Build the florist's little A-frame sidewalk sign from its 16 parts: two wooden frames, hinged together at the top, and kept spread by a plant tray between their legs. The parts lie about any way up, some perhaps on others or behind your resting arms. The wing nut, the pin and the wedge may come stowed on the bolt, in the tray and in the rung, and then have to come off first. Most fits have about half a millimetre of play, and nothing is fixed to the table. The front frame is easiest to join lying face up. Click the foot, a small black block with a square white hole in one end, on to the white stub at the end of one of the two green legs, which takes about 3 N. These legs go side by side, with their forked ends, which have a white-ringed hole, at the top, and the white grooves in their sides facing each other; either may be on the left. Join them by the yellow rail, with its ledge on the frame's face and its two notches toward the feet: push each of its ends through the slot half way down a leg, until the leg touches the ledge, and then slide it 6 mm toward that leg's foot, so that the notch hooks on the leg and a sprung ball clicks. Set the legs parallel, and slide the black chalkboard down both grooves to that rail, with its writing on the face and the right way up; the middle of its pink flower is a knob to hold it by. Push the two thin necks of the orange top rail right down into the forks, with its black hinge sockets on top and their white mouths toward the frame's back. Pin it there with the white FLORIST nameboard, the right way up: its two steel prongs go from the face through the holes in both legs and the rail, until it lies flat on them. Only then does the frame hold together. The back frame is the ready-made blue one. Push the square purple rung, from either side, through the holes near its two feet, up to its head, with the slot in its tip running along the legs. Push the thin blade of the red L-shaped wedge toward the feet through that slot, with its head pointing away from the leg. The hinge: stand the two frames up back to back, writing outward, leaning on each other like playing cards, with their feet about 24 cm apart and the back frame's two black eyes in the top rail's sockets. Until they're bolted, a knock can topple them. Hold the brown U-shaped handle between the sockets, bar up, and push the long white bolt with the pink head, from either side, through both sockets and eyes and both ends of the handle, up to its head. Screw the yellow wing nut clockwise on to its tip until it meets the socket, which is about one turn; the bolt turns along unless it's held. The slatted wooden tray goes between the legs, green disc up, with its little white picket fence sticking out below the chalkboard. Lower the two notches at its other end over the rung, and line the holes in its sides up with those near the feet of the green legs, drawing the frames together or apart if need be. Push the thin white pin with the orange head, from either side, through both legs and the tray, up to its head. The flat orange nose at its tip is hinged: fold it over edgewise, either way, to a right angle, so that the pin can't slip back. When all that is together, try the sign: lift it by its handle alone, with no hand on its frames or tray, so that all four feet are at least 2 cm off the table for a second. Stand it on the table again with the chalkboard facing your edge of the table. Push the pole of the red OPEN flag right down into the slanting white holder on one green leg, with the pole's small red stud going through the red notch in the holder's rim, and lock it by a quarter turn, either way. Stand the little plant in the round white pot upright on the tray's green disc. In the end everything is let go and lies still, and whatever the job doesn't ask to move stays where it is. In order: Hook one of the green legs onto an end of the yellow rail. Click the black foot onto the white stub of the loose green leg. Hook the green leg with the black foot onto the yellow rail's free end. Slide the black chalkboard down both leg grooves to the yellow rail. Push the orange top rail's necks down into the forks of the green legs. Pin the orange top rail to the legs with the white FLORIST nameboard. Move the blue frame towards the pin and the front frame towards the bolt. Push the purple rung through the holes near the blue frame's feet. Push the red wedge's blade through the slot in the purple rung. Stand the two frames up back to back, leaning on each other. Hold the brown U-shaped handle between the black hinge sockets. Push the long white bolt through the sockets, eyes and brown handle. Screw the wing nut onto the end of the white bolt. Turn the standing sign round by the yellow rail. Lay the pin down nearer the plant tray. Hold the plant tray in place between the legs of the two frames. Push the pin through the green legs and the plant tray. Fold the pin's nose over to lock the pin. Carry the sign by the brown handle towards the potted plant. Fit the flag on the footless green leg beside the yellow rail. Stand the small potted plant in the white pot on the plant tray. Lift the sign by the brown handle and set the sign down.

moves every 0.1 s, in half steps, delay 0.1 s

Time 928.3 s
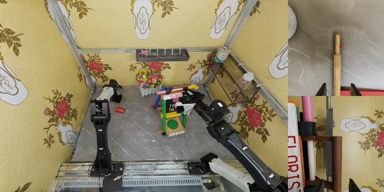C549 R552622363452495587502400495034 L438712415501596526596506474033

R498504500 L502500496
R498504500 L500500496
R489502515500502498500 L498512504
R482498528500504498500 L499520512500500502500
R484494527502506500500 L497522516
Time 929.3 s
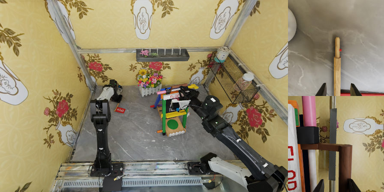C549 R548623370452498588500400498034 L438713416502596527596506473033

R495484514508504501500 L497544516
R495486514506504501500 L498546518
R493486515506504499500 L497546516500502502500
R497488510506504499500 L499540514
R499488506506504499500 L499534512
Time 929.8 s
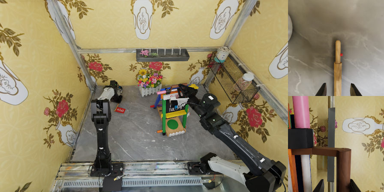C549 R547623373453497588501400497034 L438716417501596528596506473033

R500488502506504499500 L499536506
R500490500 L498538502
R502490500 L498538502
R502490500 L498534500494500501500
R502492502 L500524500
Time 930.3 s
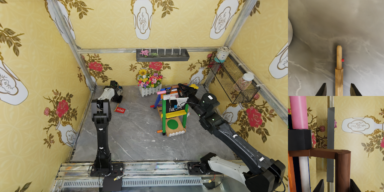C549 R547622373454496588501400496034 L438719419501596528596507473033

R500494500 L500508502
L498492504
L499490506
L499490506
L500490504
